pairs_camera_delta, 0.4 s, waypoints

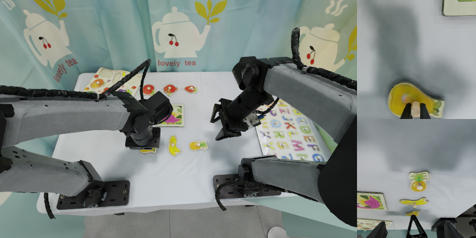R 120 32 555, -43 54 72, 14 83 -54, 62. L -107 90 600, -2 43 90, 100 2 1, 11. Camera 580, 3 -54 -84

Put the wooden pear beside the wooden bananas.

R: position x=+0 y=+0 z=+0 rotation rx=+0.0 ry=+0.1 rz=+0.0 grip=+1 | L: position x=-2 y=+1 z=+2 rotation rx=+0.1 ry=-0.4 rz=+0.2 grip=-10
